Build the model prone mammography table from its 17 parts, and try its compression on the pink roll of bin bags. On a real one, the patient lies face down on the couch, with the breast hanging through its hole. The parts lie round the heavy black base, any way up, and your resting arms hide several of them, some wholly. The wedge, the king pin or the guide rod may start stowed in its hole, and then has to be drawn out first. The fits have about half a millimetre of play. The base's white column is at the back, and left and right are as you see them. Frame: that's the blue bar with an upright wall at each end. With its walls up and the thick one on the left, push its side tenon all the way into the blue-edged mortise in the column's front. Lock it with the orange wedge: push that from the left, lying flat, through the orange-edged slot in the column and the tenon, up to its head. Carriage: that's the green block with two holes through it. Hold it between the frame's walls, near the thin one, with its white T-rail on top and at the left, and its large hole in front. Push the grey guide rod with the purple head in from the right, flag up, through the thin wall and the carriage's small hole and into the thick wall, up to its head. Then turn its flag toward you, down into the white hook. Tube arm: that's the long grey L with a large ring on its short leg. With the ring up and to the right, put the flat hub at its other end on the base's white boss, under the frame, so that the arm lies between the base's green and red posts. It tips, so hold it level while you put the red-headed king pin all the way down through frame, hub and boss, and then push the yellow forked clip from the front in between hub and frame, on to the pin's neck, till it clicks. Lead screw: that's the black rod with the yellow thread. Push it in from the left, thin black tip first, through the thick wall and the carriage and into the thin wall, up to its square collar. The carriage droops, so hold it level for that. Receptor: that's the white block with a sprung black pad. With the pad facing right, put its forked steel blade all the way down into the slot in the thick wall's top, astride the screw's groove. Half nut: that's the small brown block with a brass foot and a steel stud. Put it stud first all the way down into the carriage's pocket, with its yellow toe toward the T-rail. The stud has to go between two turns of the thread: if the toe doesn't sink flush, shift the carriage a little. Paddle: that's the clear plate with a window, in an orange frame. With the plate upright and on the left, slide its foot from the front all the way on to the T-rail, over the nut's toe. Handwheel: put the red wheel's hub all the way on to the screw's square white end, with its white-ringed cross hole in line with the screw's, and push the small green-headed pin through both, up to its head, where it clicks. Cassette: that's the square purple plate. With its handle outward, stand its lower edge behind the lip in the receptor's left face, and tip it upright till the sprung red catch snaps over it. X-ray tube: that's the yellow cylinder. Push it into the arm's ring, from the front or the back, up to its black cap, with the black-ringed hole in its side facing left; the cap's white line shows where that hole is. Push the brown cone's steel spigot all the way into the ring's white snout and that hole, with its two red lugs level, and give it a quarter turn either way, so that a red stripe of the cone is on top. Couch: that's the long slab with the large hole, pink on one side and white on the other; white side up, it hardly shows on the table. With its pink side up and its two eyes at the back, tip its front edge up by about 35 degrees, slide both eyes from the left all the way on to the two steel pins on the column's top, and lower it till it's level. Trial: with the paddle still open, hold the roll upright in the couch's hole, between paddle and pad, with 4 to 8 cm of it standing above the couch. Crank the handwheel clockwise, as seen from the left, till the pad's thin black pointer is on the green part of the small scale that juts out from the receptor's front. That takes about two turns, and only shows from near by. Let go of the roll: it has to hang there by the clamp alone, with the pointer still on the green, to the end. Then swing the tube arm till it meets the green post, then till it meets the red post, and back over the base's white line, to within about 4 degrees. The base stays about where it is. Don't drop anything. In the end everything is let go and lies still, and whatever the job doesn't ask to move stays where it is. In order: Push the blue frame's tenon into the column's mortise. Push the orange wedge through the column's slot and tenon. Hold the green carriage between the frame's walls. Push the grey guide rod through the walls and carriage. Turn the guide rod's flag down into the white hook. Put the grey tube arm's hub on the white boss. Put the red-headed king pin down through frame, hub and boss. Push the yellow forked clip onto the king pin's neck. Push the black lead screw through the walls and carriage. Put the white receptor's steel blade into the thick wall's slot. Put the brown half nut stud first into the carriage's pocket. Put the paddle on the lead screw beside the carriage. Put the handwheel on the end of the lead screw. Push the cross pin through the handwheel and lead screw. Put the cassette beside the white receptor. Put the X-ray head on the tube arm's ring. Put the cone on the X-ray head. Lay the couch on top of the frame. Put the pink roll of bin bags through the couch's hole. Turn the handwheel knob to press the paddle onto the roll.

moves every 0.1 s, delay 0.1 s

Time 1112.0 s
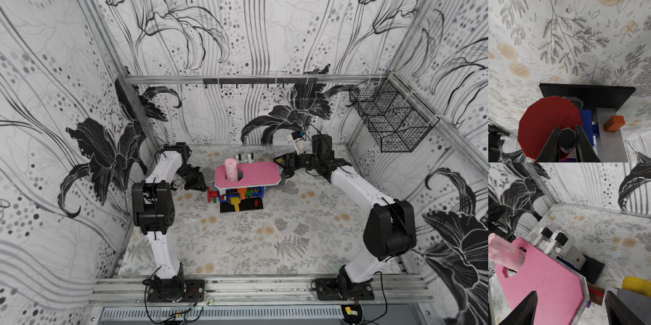C549 R536659398425544548566550557070 L455692381542591498493505600014

R532499492490509509500
R532503494492511509500
R530506494494512509500
R527507493495511509500
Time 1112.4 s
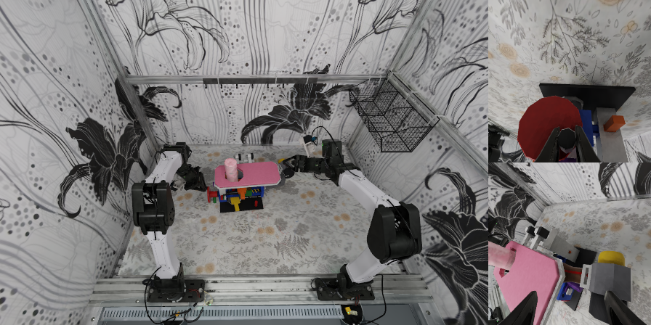C549 R546665396427546551567561541070 L455692381542591498493505600014

R525509496497512509500
R521508498499512508500
R518508498500512508500
R516502501501510506500
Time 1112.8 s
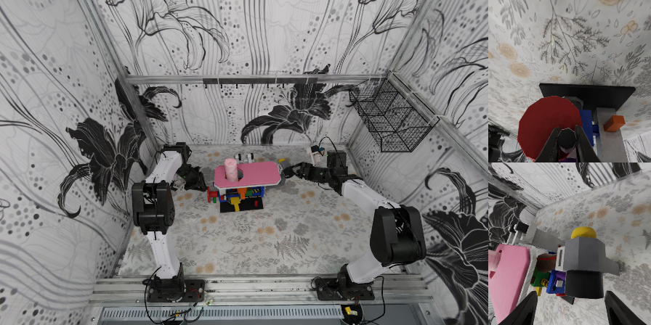C549 R553675393430546554567569527070 L455692381542591498493505600014

R509495508504508504500
R503490511505506503500
R499492512505505502500
R498497510503504501500
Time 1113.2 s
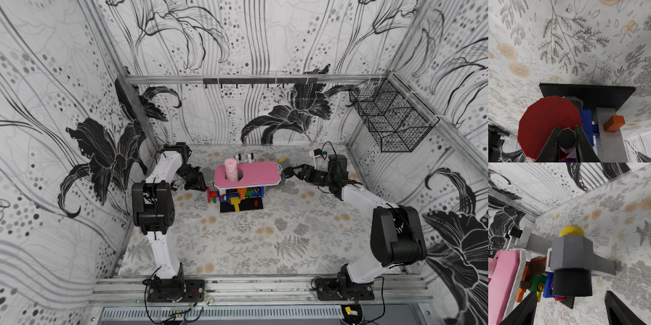C549 R555676395432543559565572523070 L455691381542591498493505600014

R496502508
R496504507
R497504507
R497503507
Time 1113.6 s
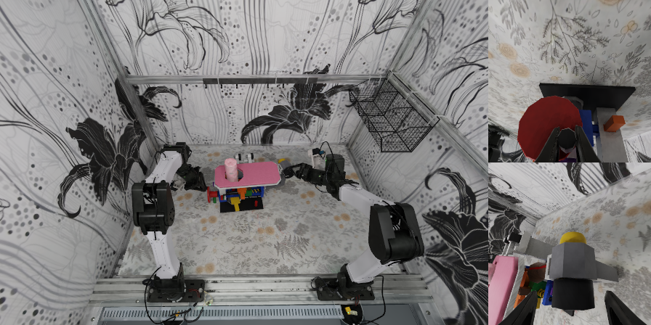C549 R553678397432542560565573523070 L455691381542591498493505600014

R498500506
R500497505
R501496504
R502496504
